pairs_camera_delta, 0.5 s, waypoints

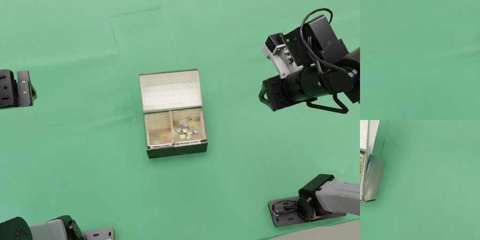R 210 -60 641, -22 6 97, 92 -31 23, 41. L -356 -47 580, -7 5 100, 98 -16 8, 92. Camera 799, 0 -48 -88

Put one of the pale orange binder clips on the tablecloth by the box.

R: position x=-119 y=+64 z=+10 rotation rx=+0.9 ry=-6.6 rz=-6.2 grip=-1
